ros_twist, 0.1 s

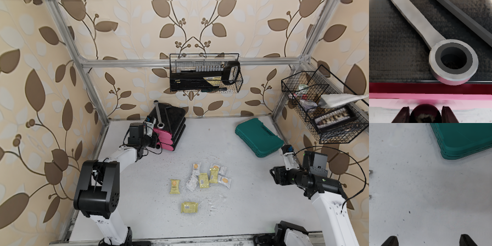R 235 -339 180, 64 5 -76, 8 -100 0, 55. L 480 213 156, 78 -32 -53, -38 -93 0, 29. Camera -127 76 870, 69 -2 -72, -4 -100 0

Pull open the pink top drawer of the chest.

right_twist: {linear: {x: 0.000, y: 0.000, z: 0.000}, angular: {x: 0.00, y: 0.00, z: 0.00}}
right_gripper: {position: 0.055}
left_twist: {linear: {x: -0.207, y: 0.070, z: -0.017}, angular: {x: 0.02, y: 0.09, z: -0.02}}
left_gripper: {position: 0.027}
